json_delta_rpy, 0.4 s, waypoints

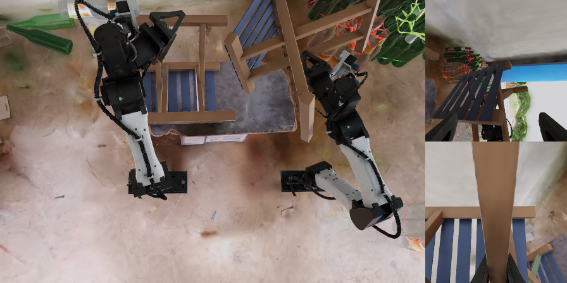R 330 -164 367, 93 32 -19, -8 -34 -94, 18. L 320 213 533, 69 -71 -15, -1 -21 98, 90. Camera -112 204 1290, 20 -9 -98, -2 -100 9

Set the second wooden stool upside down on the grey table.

{"right": {"position": {"x": 25.1, "y": -30.9, "z": -52.5}, "rotation": {"roll": -18.2, "pitch": 7.2, "yaw": -3.1}, "grip": 0.00}, "left": {"position": {"x": -12.1, "y": 3.9, "z": 2.1}, "rotation": {"roll": -1.5, "pitch": 1.5, "yaw": 0.4}}}
